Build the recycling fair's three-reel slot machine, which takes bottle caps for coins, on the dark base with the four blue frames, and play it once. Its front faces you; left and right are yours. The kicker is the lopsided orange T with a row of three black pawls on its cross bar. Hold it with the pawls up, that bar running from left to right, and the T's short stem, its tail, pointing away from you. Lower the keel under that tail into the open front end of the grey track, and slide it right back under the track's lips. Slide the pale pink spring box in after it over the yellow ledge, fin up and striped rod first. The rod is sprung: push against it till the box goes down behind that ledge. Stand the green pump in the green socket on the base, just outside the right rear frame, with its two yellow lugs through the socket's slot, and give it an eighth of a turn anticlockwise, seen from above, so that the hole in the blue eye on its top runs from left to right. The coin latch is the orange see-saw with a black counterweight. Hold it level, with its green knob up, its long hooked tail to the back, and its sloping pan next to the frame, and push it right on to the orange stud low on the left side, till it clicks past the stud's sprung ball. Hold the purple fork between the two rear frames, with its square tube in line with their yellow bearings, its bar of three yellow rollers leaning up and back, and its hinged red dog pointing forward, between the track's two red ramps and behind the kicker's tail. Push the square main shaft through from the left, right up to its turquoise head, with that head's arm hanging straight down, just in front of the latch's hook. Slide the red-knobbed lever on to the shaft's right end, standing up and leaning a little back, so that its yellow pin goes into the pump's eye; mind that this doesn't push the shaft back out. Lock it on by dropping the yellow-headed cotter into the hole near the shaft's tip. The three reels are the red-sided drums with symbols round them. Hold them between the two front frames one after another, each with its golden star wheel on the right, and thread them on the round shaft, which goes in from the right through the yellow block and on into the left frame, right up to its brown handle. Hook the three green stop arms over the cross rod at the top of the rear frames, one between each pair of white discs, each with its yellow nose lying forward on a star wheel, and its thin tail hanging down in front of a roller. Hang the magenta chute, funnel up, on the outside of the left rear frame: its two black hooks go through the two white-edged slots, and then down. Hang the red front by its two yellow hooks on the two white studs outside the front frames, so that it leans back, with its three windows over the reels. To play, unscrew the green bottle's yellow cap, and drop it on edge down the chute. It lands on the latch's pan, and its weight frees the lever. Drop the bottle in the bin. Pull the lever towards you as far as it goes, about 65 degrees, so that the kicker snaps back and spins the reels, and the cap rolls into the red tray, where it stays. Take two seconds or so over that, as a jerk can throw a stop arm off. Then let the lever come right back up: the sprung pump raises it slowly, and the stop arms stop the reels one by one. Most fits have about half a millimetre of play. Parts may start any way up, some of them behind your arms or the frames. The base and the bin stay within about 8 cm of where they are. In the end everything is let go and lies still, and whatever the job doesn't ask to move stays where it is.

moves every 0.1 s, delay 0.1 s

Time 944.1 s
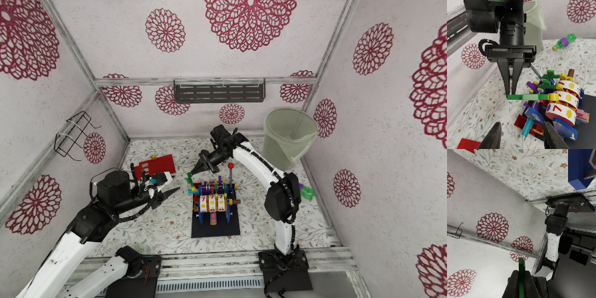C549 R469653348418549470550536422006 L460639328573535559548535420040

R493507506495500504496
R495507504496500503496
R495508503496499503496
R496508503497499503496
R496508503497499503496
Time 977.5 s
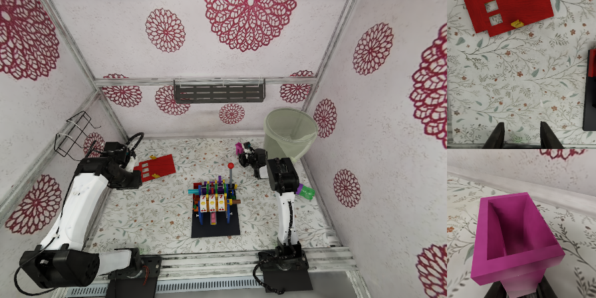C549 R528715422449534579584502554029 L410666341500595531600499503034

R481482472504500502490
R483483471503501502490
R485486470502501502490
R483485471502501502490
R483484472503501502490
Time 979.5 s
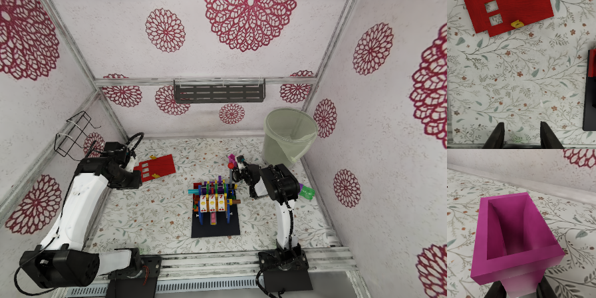C549 R517712397448529580584500555029 L410666341500595531600499503034

R498515499
R497512500
R498511500
R498512499
R498513499
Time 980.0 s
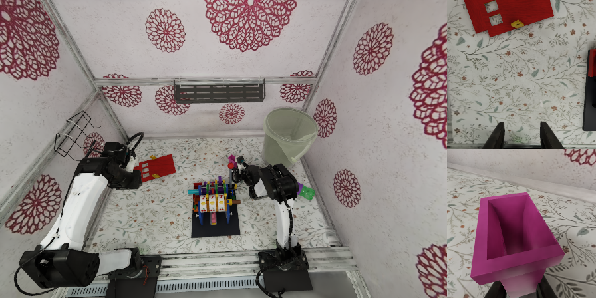C549 R517713397448528580584500555029 L410666341500595531600499503034

R498511500
R498506500
R498500501
R498497502
R499497502
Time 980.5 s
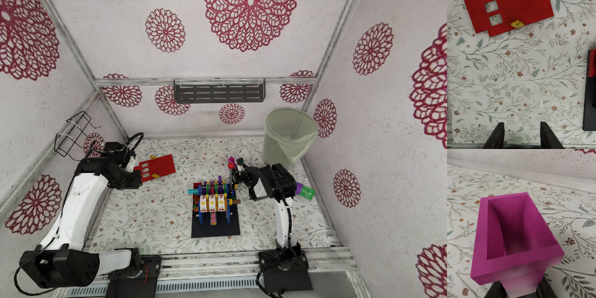C549 R517716397447531579584502555029 L410666341500595531600499503034

R500498502
hold
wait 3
R500501501
R500503501
R500504500
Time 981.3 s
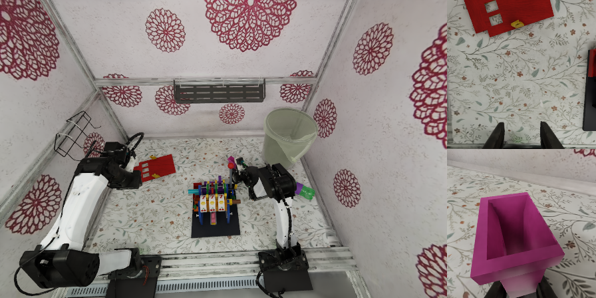C549 R516716397447530580584502555029 L410666341500595531600499503034

R501506500
R501506499
R501505500
R500505500
R500503500
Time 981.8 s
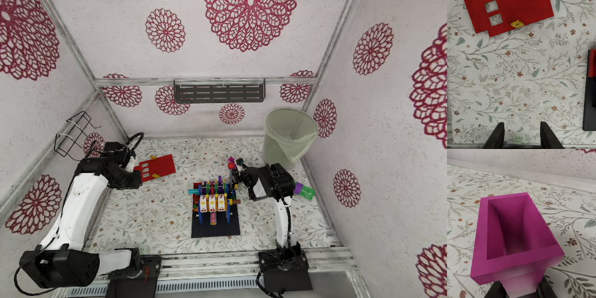C549 R516717397447530579584502555029 L410666341500595531600499503034

R501503500
R501503499
R501503499
R501503499
R501503499
R500503499
R500503499
R501503499
R501503499
R500503499
R500503499
R500503499
R500503499
R500503499
R501503499
R501503499
R500503499
R500503499
R500503499
R501503499
R500503499
R500500500500500500490
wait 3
R500500500500500500515
R500500500500500500515
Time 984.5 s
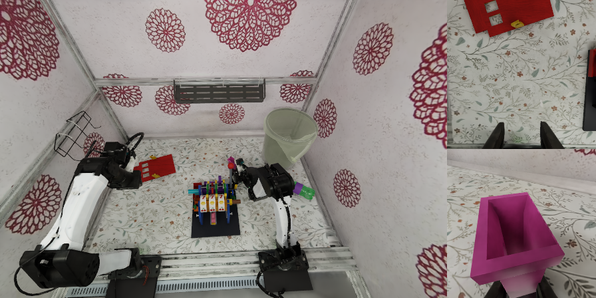C549 R516717398447529580584502555029 L410666341500595531600499503034

R500500500500500500514
R500497501
R500495501
R500495501
R500496501
R500496501
R499496501
R500496501
R500496501
R500496501
R499496501
R499496501
R500496501
R500496501
R500496501
R499496501
R500496501
R500496501
R500496501
R499497501
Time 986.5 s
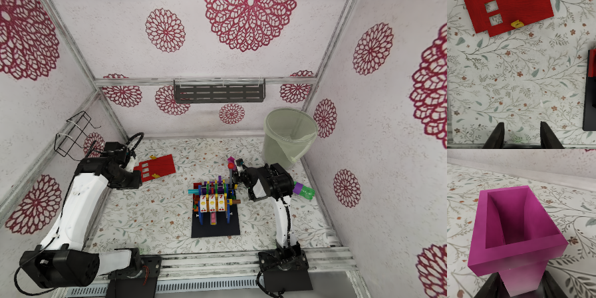C549 R516718397447530580584502555043 L410666341500595531600499503034

hold
hold
hold
R503498498 L506500510501503500508
R505496496 L513499520503505500508
R507494492 L520498532505508500512
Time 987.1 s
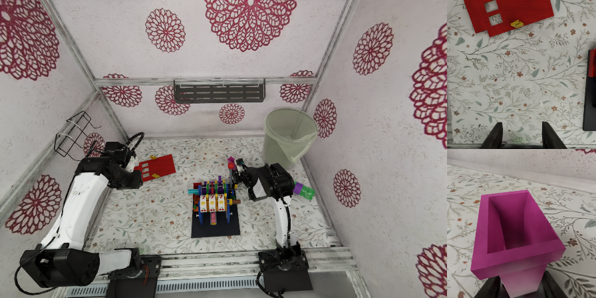C549 R516717397447529580584502555043 L410667342500595530600499502039

R509494487 L525494539507509499508
R511496484 L526489544510509499505
R508499487 L518488534509506499500
R508497484 L520489532509507499508
R508495480 L524490533508508499508
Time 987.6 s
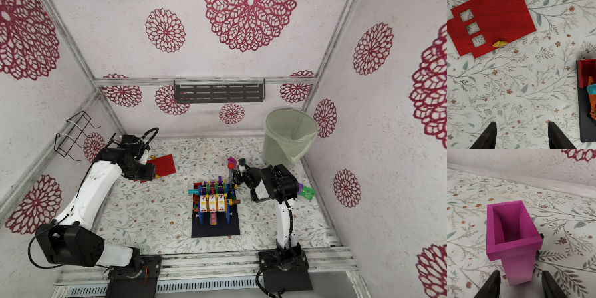C549 R519714395448528581584501554043 L419669354504594533600499492051

R511491475 L531490538509510499500
R508492482 L524491531508508499500
R510491482496501499500 L525492529508507498508
R512491480491503497500 L528491530508508498508
R517489475486505496500 L534491535509509497505
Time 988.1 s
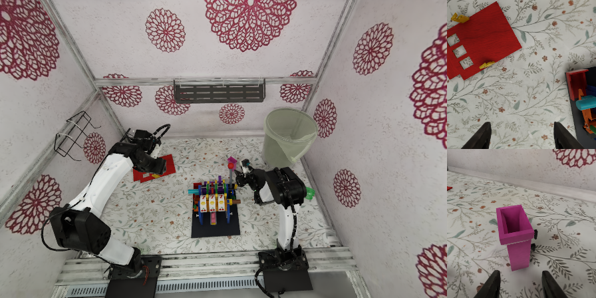C549 R523706388449529581585502553043 L428670365507593537598499482064

R515498481487504496500 L528492528508508497500
R518508479483506496500 L529493526508507497508
R520518474478507495500 L533493527508508497508
R523514469475508494500 L539493532509509497505
R519512475481506496500 L532493525508508497500
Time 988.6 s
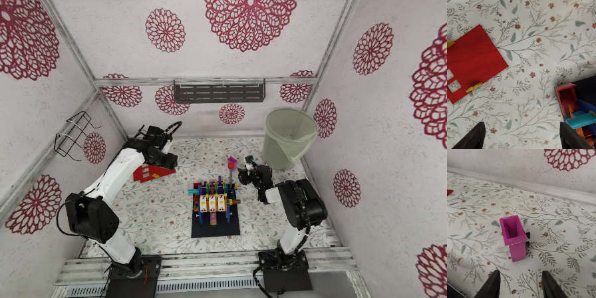C549 R528695383455537581588503548043 L440672375512591540596500472072

R520514475479507496500 L532494523508508497500
R520517474477507495500 L534493523508508496500
R522508472476508495500 L541494528509509496500
R517502480482507497500 L534493523508508496500
R518502479481507497500 L536495520507508496500
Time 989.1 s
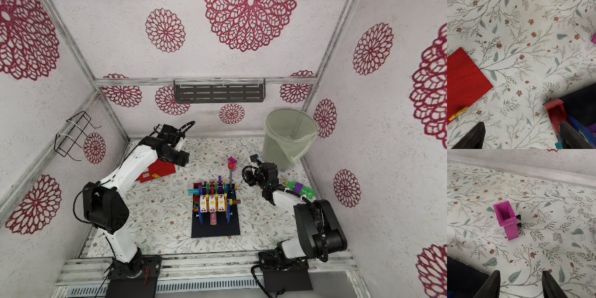C549 R535689376463550578592504540043 L452676382517589542593500463072

R519508475478508496500 L538494520508508495500
R522503471477509496500 L544494523509509495500
R517503477482507497500 L536494519507508496500
R518503476481507497500 L538495517507508496500
R519505473479507496500 L539495516508508495500
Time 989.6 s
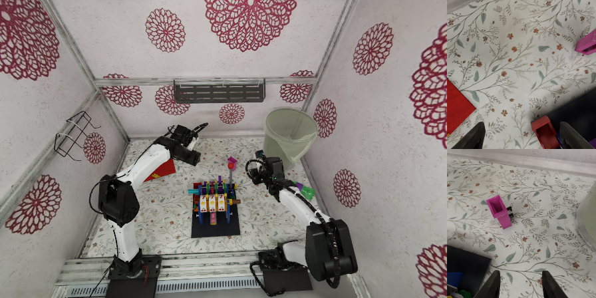C549 R540684370471562573594506533043 L463679387522587543590500456072

R522499471478508496500 L545497518508509494500
R516499476482507497500 L536495515507507495500
R517500474481507497500 L539496514507508495500
R518503470479507496500 L541496512508508495500
R521497468478509496500 L548497514509510494500
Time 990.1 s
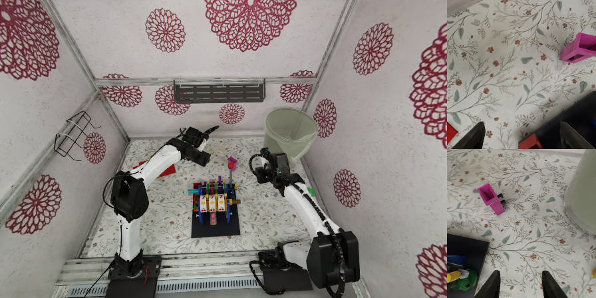C549 R546678364479573565597506525043 L476683390527586544586500449072

R516499474482507497500 L538495512507508495500
R517499472481507497500 L540496510507508494500
R518500468479507496500 L542496509507508494500
R521495467478509496500 L547497509508509493500
R516500473481507497500 L537495509507507494500
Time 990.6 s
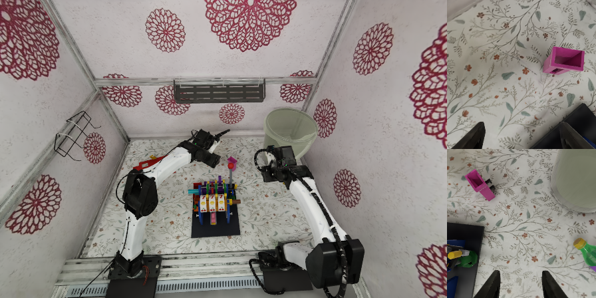C549 R553668357488583555599504515043 L491688392533583545580500441072

R516504471479507497500 L535495505506507495500
R516507470477507497500 L530492506506506495500
R517502471478507497500 L530491508507506494500
R515501473480507497500 L527492507506505494500
R511507476483505498500 L521492506505504495500
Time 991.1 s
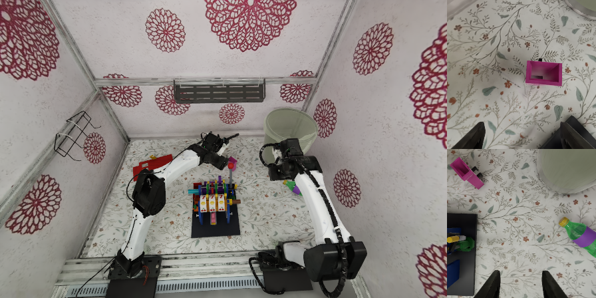C549 R558663352495589546600502508043 L500691392537581545577501436072

R507512481485503499500 L520490506505504495500
R504514485487502499500 L521489505505504495500
R503513490489502499500 L521489505505504495500
R502511492491501500500 L520490504505504495500
R502511494492501500500 L519491504505504495500
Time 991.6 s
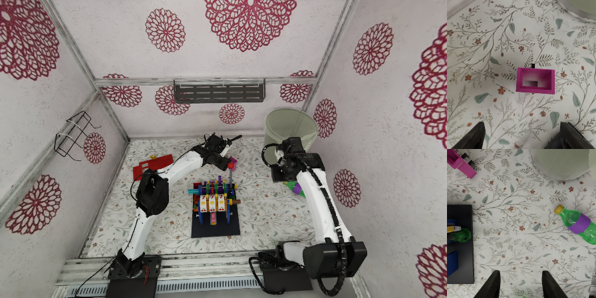C549 R560662348497592540600500505043 L504693392539580545575501434072

R501510494492501500500 L518490505505504495500
R501509495493501500500 L518491505504504496500
R501506496496501500500 L516491505504504496500
R501502497 L514489505504503496500
L511488504504503496500
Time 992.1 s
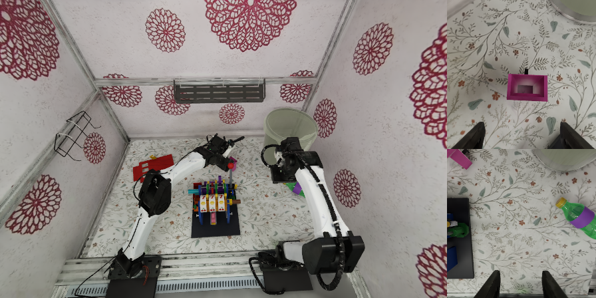C549 R560665347498594533600500505043 L507694392540580545574501433072

L510488504504502496500
L509488504504502496500
L509488504503502496500
L508489503503502497500
L507491503502502497500
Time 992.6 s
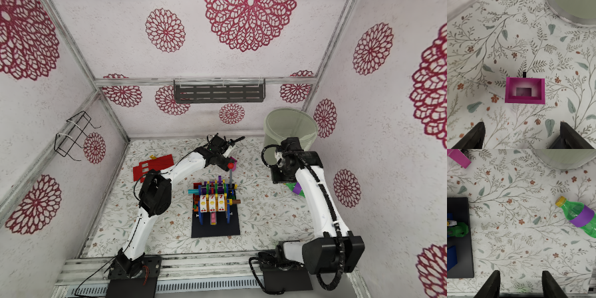C549 R560665347498594533600500504043 L508693393542578546573501432072

L504495502
hold
hold
L499502500
hold
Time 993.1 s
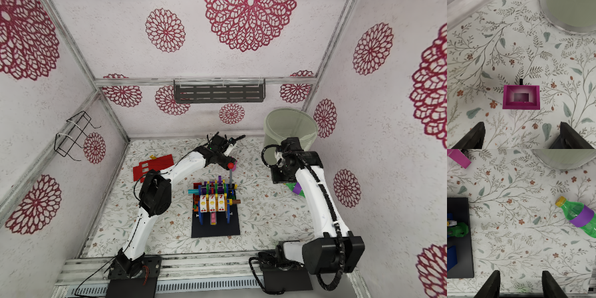C549 R560665347498594533600500504043 L510691393544576547572500431072

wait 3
L502505502
L504509505
L506516509
L506518511
L505516510
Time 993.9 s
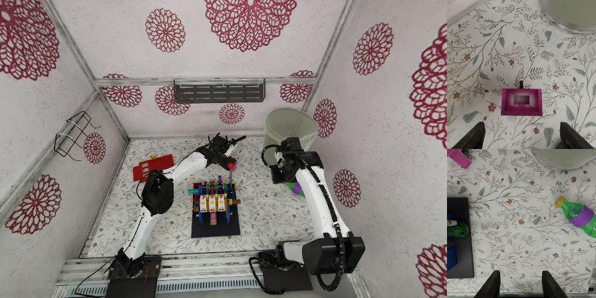C549 R560665347498594533600500504043 L511695395544577546572500431072

L504508507
L506503505
L507500505501501499500
L507502504
L504504502
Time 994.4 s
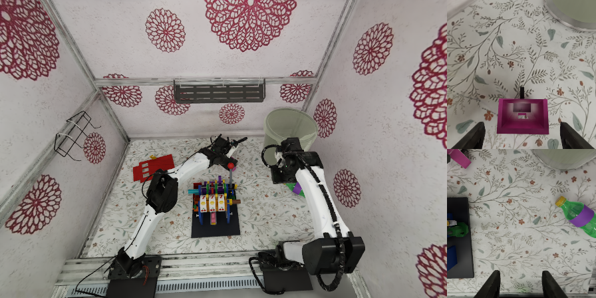C549 R560665347498594533600500504043 L513699397544577546572500431072

L503506501
L503506503
L504506504
L503506503
L502504502
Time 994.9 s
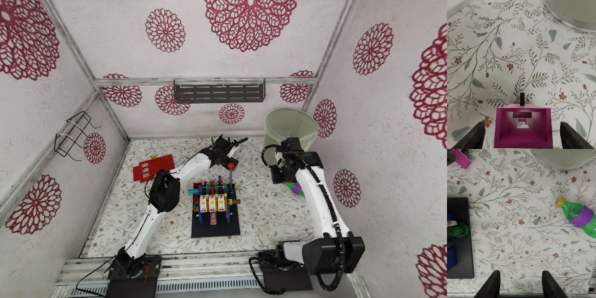C549 R560665347498594533600500504043 L514702399545577546572500430072

hold
hold
hold
hold
hold
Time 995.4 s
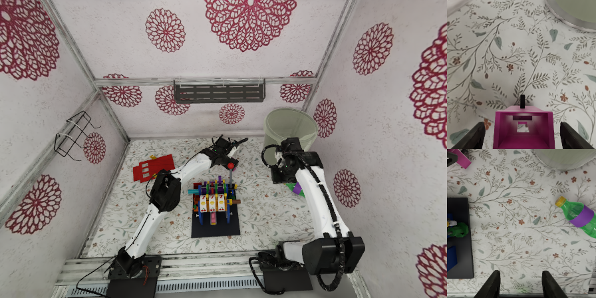C549 R560665347498594533600500504043 L514702399545577546572500430072

L500500499499500500460
L500501499499500500460
L499501499499500500460
L499502499499500500460
L499501498499500500460
